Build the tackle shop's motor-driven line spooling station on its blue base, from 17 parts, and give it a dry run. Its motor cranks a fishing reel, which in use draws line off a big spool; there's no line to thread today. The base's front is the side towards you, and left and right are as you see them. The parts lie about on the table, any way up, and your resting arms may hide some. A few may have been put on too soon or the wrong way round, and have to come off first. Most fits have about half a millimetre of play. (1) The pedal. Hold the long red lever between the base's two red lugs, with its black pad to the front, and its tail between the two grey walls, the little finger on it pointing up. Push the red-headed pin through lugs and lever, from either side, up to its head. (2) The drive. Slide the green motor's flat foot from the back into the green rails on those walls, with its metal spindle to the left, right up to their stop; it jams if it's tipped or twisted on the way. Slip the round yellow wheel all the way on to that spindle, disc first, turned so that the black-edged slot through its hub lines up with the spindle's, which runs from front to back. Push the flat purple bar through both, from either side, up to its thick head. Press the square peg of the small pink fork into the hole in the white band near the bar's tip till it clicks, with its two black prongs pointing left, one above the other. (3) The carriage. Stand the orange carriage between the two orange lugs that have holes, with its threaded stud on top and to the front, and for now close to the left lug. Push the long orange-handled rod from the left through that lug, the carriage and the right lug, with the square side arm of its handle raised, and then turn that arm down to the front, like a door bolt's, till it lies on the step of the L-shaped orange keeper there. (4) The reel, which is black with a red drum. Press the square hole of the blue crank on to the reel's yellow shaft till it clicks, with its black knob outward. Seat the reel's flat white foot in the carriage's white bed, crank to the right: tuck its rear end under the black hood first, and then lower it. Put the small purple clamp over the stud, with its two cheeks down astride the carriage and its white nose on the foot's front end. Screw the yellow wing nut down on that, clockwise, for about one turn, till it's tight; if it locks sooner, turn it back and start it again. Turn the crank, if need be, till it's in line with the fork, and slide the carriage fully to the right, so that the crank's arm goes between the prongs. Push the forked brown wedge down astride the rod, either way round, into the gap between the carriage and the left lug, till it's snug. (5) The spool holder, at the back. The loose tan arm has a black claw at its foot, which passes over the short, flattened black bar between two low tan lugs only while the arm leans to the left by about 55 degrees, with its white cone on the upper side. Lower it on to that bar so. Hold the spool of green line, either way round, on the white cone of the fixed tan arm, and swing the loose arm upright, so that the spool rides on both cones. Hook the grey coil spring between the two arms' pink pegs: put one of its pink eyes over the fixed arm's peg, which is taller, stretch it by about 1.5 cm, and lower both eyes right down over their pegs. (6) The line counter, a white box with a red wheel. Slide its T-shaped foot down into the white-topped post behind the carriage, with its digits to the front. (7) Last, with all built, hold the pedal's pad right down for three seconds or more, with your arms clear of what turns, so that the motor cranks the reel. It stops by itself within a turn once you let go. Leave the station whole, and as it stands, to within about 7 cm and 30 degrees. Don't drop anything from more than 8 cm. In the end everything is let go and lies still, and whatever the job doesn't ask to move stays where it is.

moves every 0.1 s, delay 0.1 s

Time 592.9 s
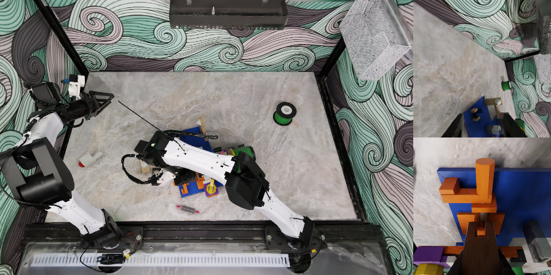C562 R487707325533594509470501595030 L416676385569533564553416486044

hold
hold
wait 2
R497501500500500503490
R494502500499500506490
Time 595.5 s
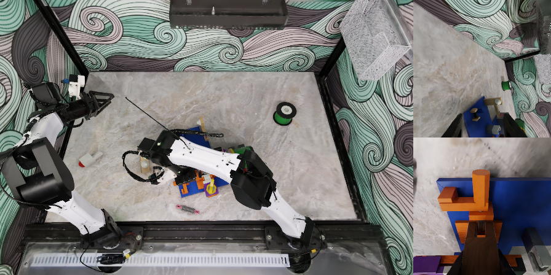C562 R486709325524597508470500596030 L416676385569533564553416486044

R500506500
R500507500
R500507500
R500507500
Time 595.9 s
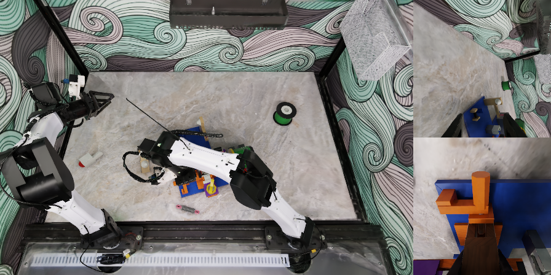C562 R486710325524597508470500595030 L416676385569533564553416486044

R501507500
R501505500
R500503500
hold
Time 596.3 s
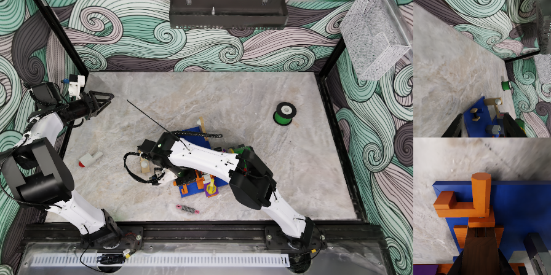C562 R486712325524597508470500595030 L416676385569533564553416486044

hold
hold
R500500499499500500490
R501500499498500500490
R500502500
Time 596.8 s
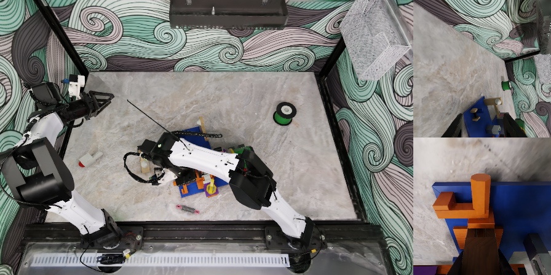C562 R486712325524597507470500595030 L416676385569533564553416486044

R499503501499500501490
R499506500
R498509499
R498510499499500500490
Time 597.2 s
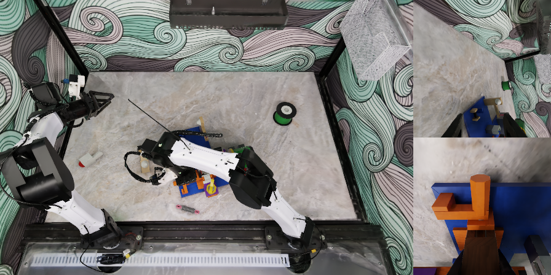C562 R486713325524597506470501596030 L416676385569533564553416486044

R498508500
R498509499
R499511499
R499513498498500499490
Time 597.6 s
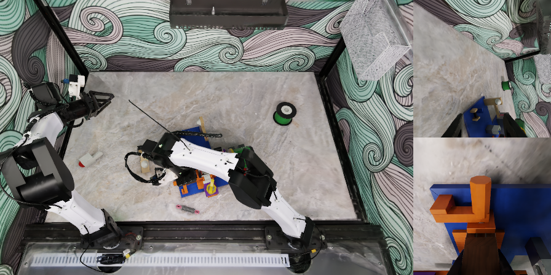C562 R486713325524597506470501596030 L416676385569533564553416486044

R499516497497501499490
R499516497497501499490
R500519496497501498490
R500522496496500498490
R500522496496500498490
R500523495496500498490
R500525495496500497490
R500524495496500497490
R500524495496500497490
R500524495496500497490
R500524495496500497490
R500524495496500497490
R500524495496500497490
R500524495496500497490
R500524495496500497490
R500514497497500499490
R500504499499500500490
R499508499
R499513498
R499516498498500500490
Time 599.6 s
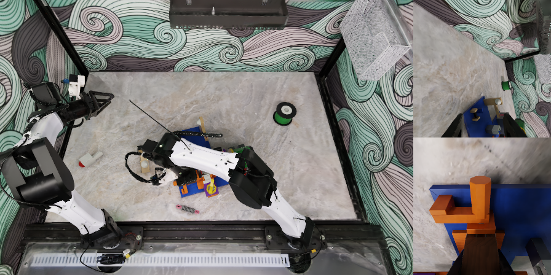C562 R486714325523597506471501596030 L416676385569533564553416486044

R499519497497500499490
R499519497497500499490
R499521496496500498490
R499524496496500498490
R499525496496500498490
R499527495495500498490
R500530495495500497490
R500530495495500497490
R500530495495500497490
R500530495495500497490
R500529495495500497490
R500530495495500497490
R500530495495500497490
R500530495495500497490
R500530495495500497490
R500515497498500498516
R500500499500500500516
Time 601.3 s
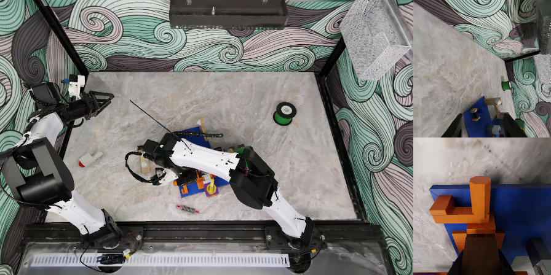C562 R486714325523597506471500596030 L416676385569533564553416486044

R500500499500500500514
R500500500
hold
hold
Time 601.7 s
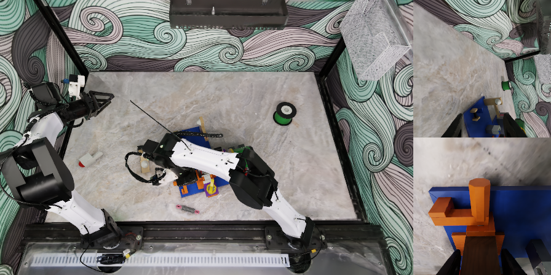C562 R486714325522597506471500596044 L416676385569533564553416486044

R501491496499500498500
R503483493499499496500
R495473494499502500500
R487468496500506504500
R488475497500510506500
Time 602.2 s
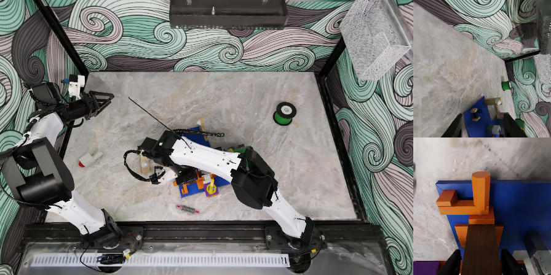C562 R485709325522597506472500596044 L416676385569533564553416486044

R492485496499512505500
R496493495497514504500
R494491496498514506500
R490487500498518510500
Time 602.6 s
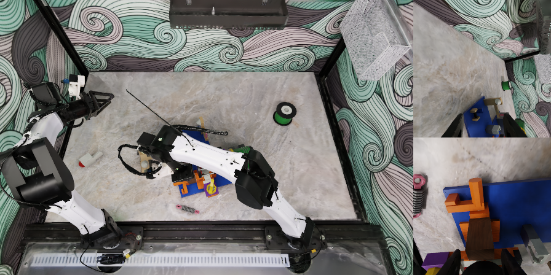C562 R482704324517599503482500598044 L416676385569533564553416486044

R488483502499521513500
R487480503498523515506
R486481503498524515506
R487484502496525515500
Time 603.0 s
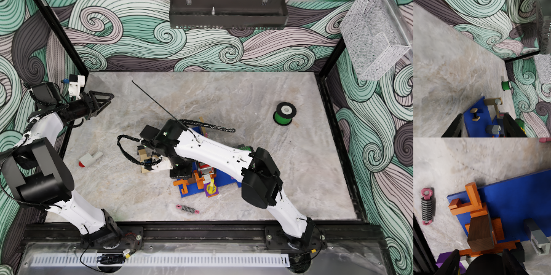C562 R481699325507600500499500600048 L416676385569533564553416486044

R487486501495525514500
R486486501494524514500
R485484502494524515500
R484482503494524515500
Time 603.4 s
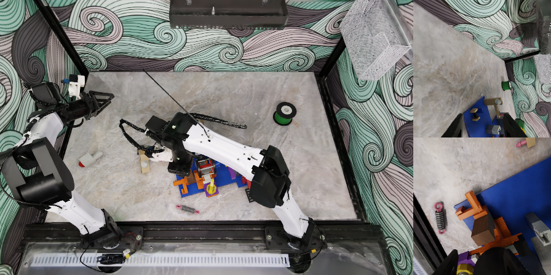C562 R479694326493600495524506597049 L416676385569533564553416486044

R484481503494524515500
R482481507495525516500
R482482509495525516500
R475486514497526517500
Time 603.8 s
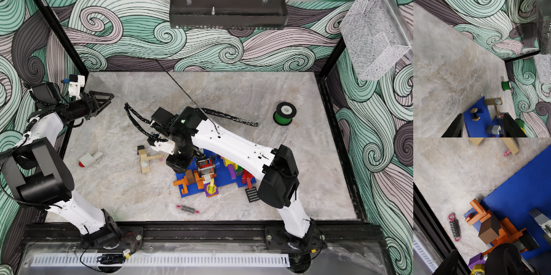C562 R478688327481598494545514588049 L416676385569533564553416486044

R468490519499526517500
R459500525502526517500
R453506529505525516500
R460508525505519512500
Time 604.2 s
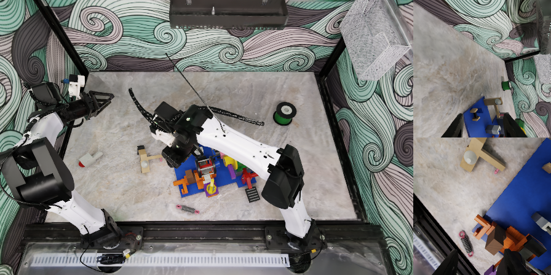C562 R472687331469595499560520577049 L416676385569533564553416486044

R459516526507519511500
R457525529507519509500
R459528526506517508500
R456532526506518509500
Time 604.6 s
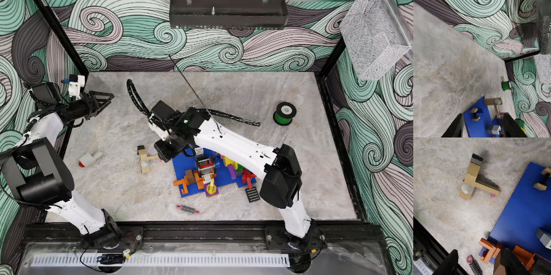C562 R463689338462592511573522565049 L416676385569533564553416486044

R453529528508520511500
R459522524507517510500
R459525522507517511500
R460523521506517512500
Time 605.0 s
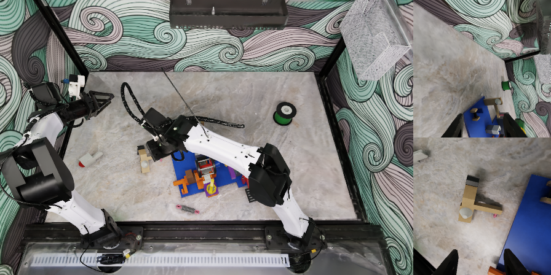C562 R456695342460589520580524555049 L416676385569533564553416486044

R462520521507516512500
R465521518506515511500
R469521516505513510500
R471519514504511509500
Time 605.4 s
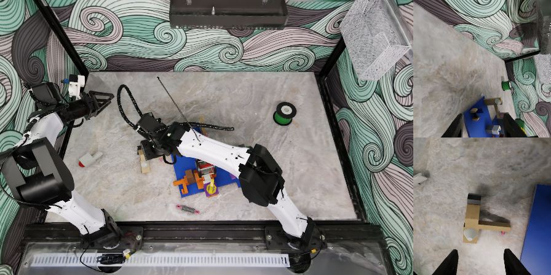C562 R449700346456585529585528544050 L416676385569533564553416486044

R474518512504510508500
R477517509504508507500
R478514508504506507500
R479514506504505506500
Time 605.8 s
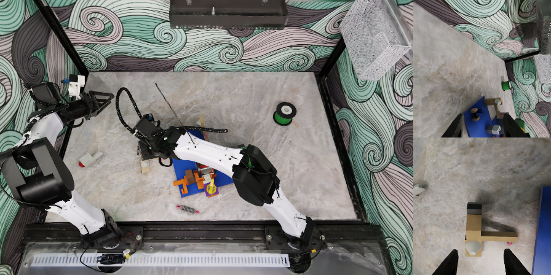C562 R446703348456583533587531539050 L416676385569533564553416486044

R481518505503504505500
R482521504503504504500
R484520504502503503500
R485517504503503503500
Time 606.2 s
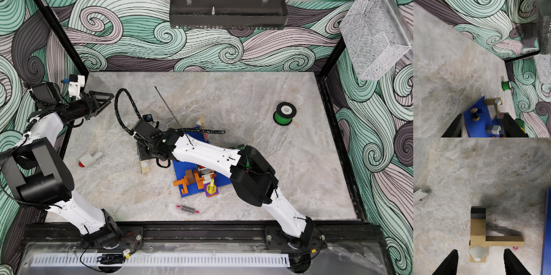C562 R444705348455583534587532537050 L416676385569533564553416486044

R486514504503502503500
R486511505503502503500
R486512504503502503500
R486512504503502503500
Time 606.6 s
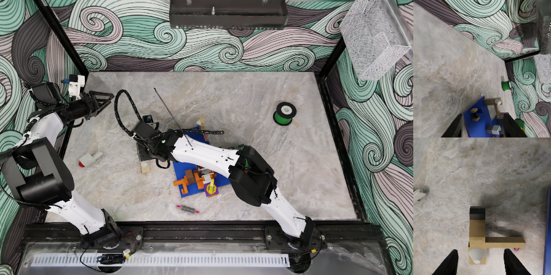C562 R444706348455582535587532536050 L416676385569533564553416486044

R488509503503501503500
R490502503502501503500
R493495504502501503500
R496493504502501503500
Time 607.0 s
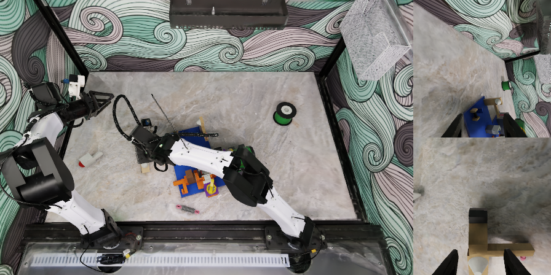C562 R441710348455582536588532536050 L416676385569533564553416486044

R497495503
R498496502
R500497501
hold
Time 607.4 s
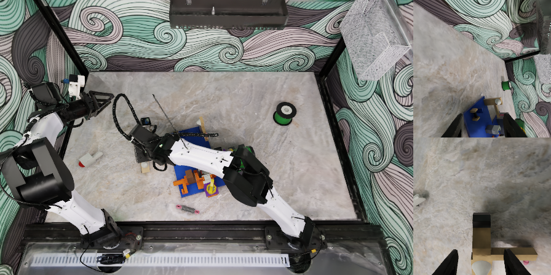C562 R441709349454580538587533536050 L416676385569533564553416486044

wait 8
R499504504
R497509508499501499500
R493517510
R493527510498501497500
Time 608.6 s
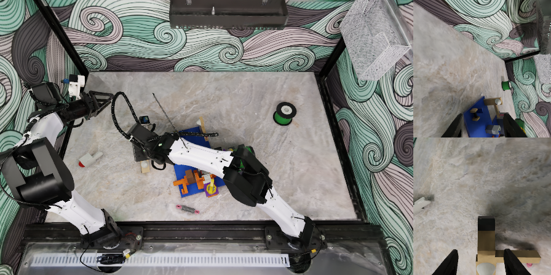C562 R438707350452579539586535536050 L416676385569533564553416486044

R498532508497501496500
R500531507497501496500
R501524507498501497500
R500517507
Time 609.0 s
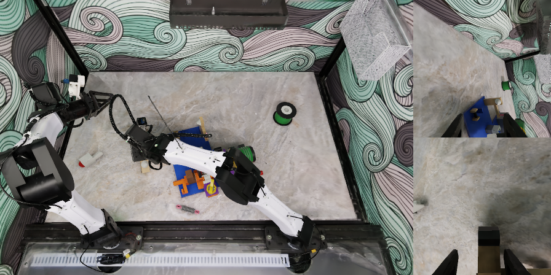C562 R436713352453580538587534536050 L416676385569533564553416486044

R500515507
R500516507
R501517506
R503519505498500497500
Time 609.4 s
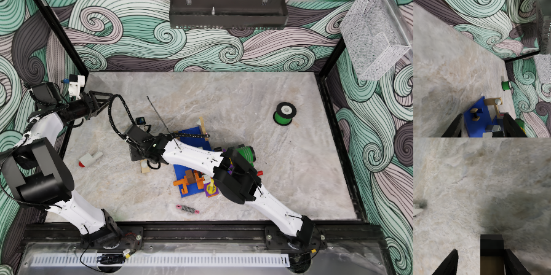C562 R433715353452579539587535536050 L416676385569533564553416486044

R503519505498500497500
R503517505498500497500
R504516504498500497500
R505514503498500497500
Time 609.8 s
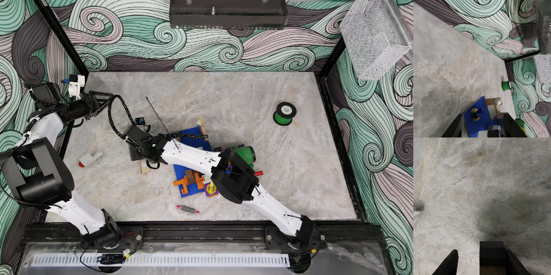C562 R433716354453579539587535536050 L416676385569533564553416486044

R506513502498500497500
R505513502498500498500
R505513502498500498500
R505513502498500498500
R504510500
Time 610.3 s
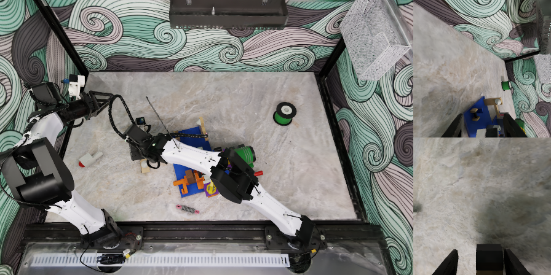C562 R433718355453580538587534535050 L416676385569533564553416486044

R502507499
R501503498
R501503498
R501502498
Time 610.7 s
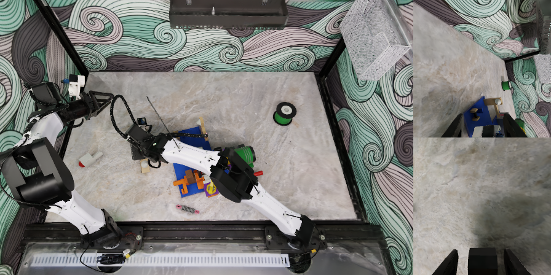C562 R434719355454580538587534535050 L416676385569533564553416486044

R501503498
R501503498
R501502498
R501502499
hold
R500499499500500500460
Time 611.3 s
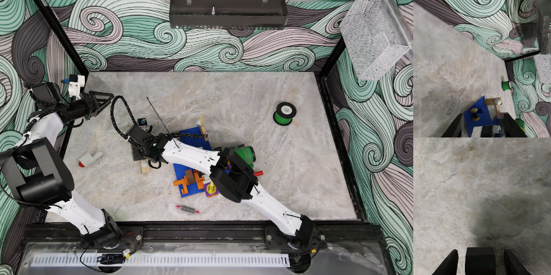C562 R434720355454581537588534535050 L416676385569533564553416486044

R499498500500500500460
R499498500500500500470
R499498500500500500478
R499498500500500500477
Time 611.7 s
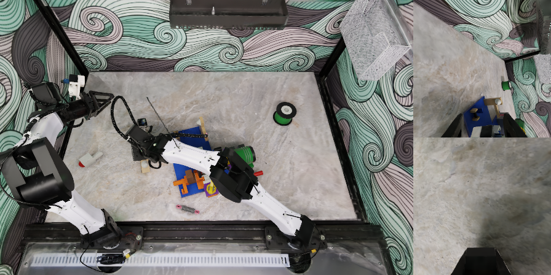C562 R434720355454581537588534535024 L416676385569533564553416486044

R499498500500500500477
hold
R499498500
R499498500
R498498501
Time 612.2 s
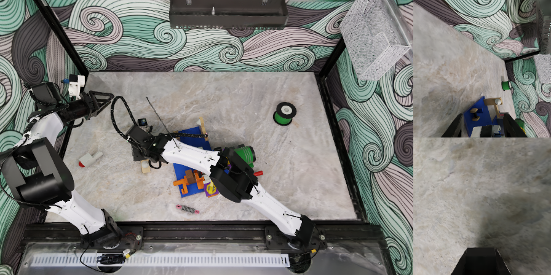C562 R435720355455581537588533535024 L416676385569533564553416486044

R498498501
R498498501
R498498501
R498498501
R499498501
R499498501
R499498501
R499498500
R499498500
R499498501
R499498501
R499498501
R499498500
R499498500
R499498500
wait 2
R502493498499500499490
R505488496498500497490
R506483497497501498490 L503499500503502502500
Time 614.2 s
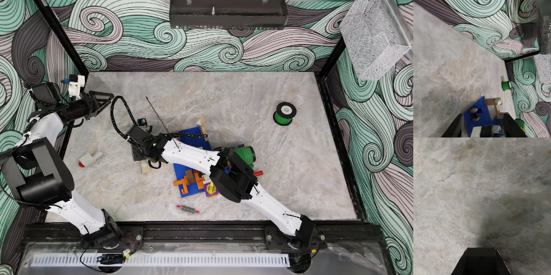C562 R434720355455581537588533535024 L416676385569533564553416486044

R507480499496503499490 L506498499507504505500
R508480500494505500490 L509498499510506507500
R508478501493506502490 L511497499512507508500
R510479505492509503490 L512496498513507509509
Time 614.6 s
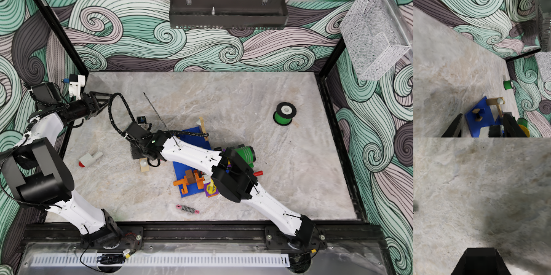C562 R434716354455582536588534532024 L416677385569533564555419482044

R513483508491511504490 L514494497514508509509
R515483510490512504490 L514493496514508509505
R514481510490513505490 L514493496515508508500
R516476512489515507490 L517493495517510510505
